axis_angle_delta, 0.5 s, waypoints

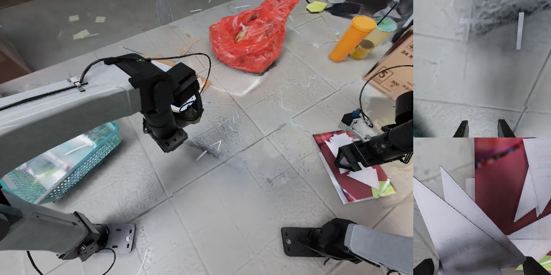R 214 -414 87, 0 -1 -100, 26 -97 1, 83. L 246 112 112, -3 2 -100, -73 -68 1, 29. Camera 58 7 558, 43 0 -90, 2 -100 0

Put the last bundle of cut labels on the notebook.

right position: 0.2 -3.7 -4.5; rotation: 0.21 0.21 0.95 3.7; gripper: 7.9
left position: 0.2 -8.0 -3.5; rotation: -0.21 -0.16 0.97 3.9; gripper: 3.0
